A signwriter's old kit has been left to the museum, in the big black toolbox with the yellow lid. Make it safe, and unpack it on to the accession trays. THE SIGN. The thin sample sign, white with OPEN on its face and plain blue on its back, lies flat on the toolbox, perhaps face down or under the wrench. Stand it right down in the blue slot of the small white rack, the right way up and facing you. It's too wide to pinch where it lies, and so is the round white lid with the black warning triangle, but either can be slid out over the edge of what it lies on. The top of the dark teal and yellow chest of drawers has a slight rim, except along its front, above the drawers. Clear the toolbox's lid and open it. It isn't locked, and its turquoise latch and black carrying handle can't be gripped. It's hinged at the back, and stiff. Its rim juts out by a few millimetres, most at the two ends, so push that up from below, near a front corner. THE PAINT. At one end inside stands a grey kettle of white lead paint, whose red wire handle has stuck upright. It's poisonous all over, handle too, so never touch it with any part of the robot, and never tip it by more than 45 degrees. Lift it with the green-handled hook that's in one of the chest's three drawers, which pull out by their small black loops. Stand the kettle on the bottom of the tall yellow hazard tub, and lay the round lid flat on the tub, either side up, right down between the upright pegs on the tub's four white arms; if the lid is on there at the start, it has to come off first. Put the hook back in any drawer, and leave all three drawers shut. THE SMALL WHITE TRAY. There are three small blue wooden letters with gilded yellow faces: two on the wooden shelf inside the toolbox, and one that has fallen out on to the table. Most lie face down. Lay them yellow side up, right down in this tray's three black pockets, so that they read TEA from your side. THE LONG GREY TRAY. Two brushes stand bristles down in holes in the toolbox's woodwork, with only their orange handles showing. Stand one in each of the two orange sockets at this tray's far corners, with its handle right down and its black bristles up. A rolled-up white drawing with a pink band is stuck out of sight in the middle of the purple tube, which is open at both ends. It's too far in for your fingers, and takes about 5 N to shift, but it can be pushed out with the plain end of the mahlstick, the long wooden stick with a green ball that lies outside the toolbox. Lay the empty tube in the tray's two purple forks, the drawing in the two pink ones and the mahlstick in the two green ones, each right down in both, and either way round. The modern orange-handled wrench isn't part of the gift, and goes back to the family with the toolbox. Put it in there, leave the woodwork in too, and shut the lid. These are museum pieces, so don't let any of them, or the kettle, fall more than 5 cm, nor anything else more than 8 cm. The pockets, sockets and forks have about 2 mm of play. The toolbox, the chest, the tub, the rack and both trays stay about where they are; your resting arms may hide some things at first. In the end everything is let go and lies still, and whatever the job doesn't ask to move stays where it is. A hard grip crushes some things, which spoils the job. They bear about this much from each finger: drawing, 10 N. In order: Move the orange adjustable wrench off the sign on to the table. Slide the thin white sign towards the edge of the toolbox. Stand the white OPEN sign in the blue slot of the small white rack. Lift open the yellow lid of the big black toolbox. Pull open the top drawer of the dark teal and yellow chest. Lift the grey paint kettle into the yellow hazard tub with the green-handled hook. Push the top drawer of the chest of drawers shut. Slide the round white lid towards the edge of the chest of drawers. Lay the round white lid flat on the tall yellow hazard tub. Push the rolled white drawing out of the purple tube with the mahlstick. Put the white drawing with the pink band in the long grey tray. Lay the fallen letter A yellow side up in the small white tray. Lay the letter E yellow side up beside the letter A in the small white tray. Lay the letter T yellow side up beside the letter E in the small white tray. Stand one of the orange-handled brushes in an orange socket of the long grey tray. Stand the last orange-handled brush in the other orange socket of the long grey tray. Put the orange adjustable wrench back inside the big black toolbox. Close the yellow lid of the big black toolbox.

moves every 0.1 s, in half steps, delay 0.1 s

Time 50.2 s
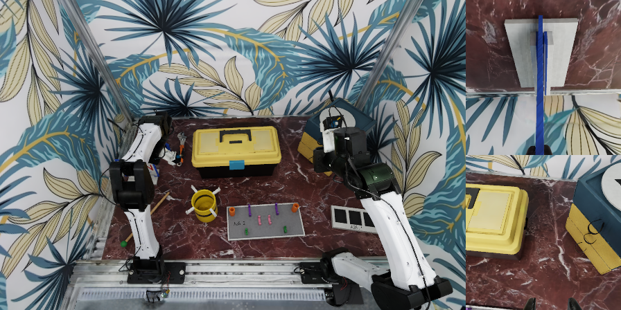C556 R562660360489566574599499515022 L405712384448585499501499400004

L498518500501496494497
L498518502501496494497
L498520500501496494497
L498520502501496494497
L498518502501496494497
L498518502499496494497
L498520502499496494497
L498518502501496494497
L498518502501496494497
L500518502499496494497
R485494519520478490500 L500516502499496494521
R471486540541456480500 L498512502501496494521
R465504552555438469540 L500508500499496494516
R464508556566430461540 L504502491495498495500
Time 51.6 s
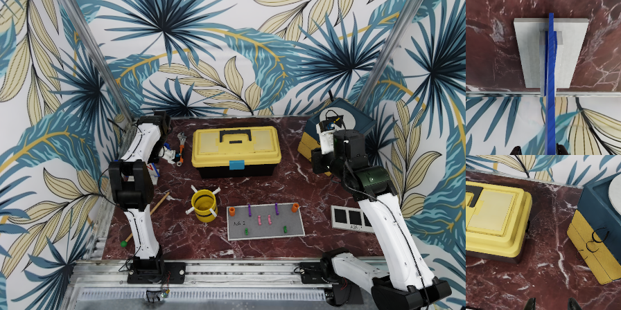C556 R561663363485562577597494524031 L404712386449586501502502400023

R462516554571426455540 L508498488493500495500
R460512555576422452533 L508496488493500495500
R459506551582422451523 L515482483491498496500
R460502545586424450507 L522470477489498496500
R460502536590424452500 L532462475489498494500
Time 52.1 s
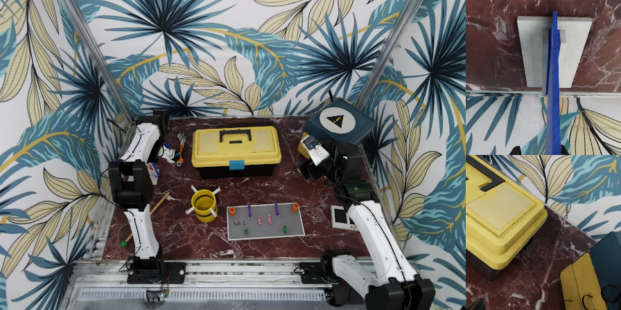C556 R558679373462540584572456554093 L404710386449586502502503400023

R463504532590426452500 L537462472488496492500
R466504523591428454500 L562464475495494474500
R464500515593430455500 L584464479502492459500
R463502507590434458500 L609454472514488438500
R466506503588438460500 L628440465521484422500
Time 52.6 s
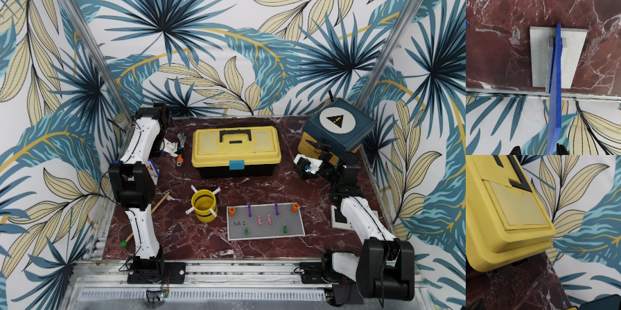C556 R555689380438518576535420548093 L413704387461592505506507400023

R467506500583442465500 L648412456530484415500
R469510498577446468500 L662388452535484409500
R469514496572450472500 L674384451534486416500
R471518496568454472500 L679390454532488422500
R476520505557462479500 L677394459529486429500
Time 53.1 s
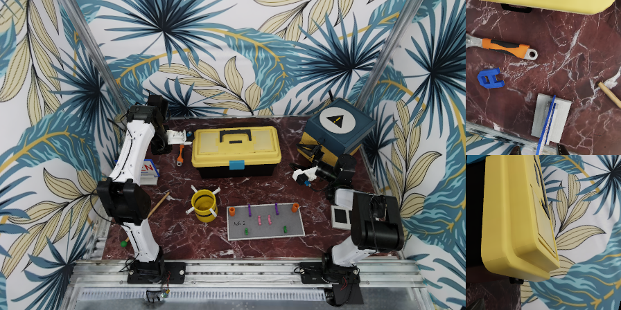C556 R550698381418505558509403521093 L439686382504596527520525405023

R482522514546470483500 L673394460528484433500
R490510512531480490500 L663388460526482436500
R493500505519488494500 L657384457524482438500
R496490501511492496500 L630400458518488447500
R498492502507496496500 L604418461514492456500
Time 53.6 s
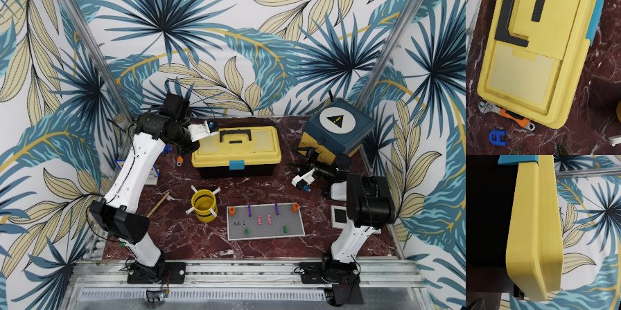C556 R548701382412501548501400504093 L470669375532584544534533412023

R499496504 L562442473508494470500
R499496506 L533458483506494478500
R499498506 L514468489503496485500
R501500504 L510470488504498487500
R500504502 L507472486502500489500
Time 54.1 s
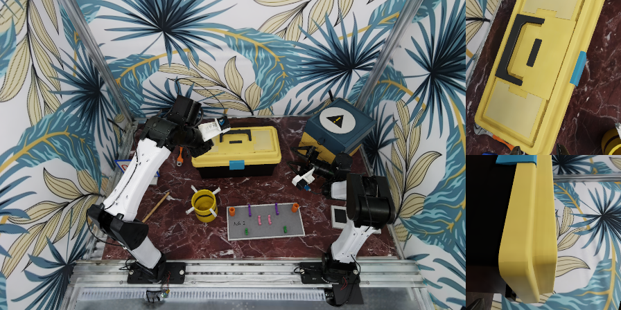C556 R548700383412500547500400500093 L477665374538580547539532414023

R500504500 L507472486502500489500
L507474486502500491500
L504478491503502493500
L503484493
L504494497
